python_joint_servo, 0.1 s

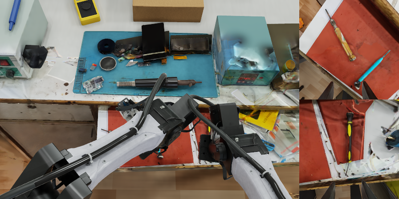R joints 7 69 38 -43 4 13, 236 -186 71, 29 -3 -95, -11 -99 0, 35. L joints -47 102 74 -62 -18 -88, 253 6 93, 23 21 -95, 66 -75 -1, 38. Camera 6 -2 837, 45 -1 -89, 0 -100 1
right.servo_j([0.128, 1.208, 0.668, -0.747, 0.074, 0.223])
right.gripper.move(0.035)
left.servo_j([-0.825, 1.781, 1.289, -1.088, -0.312, -1.541])
left.gripper.move(0.038)

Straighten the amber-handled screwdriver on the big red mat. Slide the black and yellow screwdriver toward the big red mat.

right.servo_j([0.074, 1.440, 0.786, -0.688, 0.046, 0.160])
right.gripper.move(0.036)
left.servo_j([-0.690, 1.845, 1.270, -1.045, -0.246, -1.667])
